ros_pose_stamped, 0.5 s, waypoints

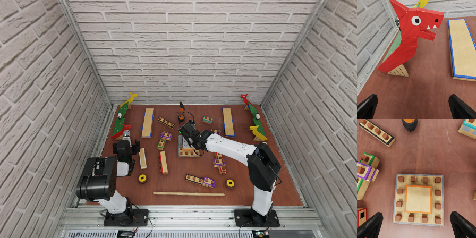R 363 -3 117, 56 9 -82, 8 -100 -5, 93. L 377 367 76, 86 28 -43, 21 -96 -20, 93. Camera -118 65 903, 63 0 -78, 0 -100 0
right_pose: {position: {x: 0.3631, y: -0.0028, z: 0.1170}, orientation: {x: -0.954, y: -0.029, z: -0.297, w: 0.038}}
right_gripper: {position: 0.0932}
left_pose: {position: {x: 0.3765, y: 0.3669, z: 0.0763}, orientation: {x: -0.845, y: -0.039, z: -0.515, w: 0.142}}
left_gripper: {position: 0.0927}

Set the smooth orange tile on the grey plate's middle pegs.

right_pose: {position: {x: 0.3772, y: 0.0009, z: 0.0487}, orientation: {x: -0.958, y: -0.016, z: -0.287, w: 0.004}}
